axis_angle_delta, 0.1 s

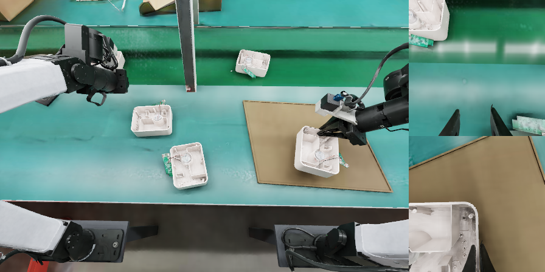R 297 -336 86, 13 50 -86, 95 -31 -4, 4. L 455 274 99, 60 2 -80, 3 -100 -1, 32. Camera 56 -7 552, 43 2 -90, 2 -100 -1

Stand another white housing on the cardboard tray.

right position: 0.3 -3.1 -0.1; rotation: 0.43 -0.70 0.57 3.4; gripper: 0.0
left position: -3.6 -0.8 0.9; rotation: 0.03 -0.46 0.89 3.4; gripper: 3.2
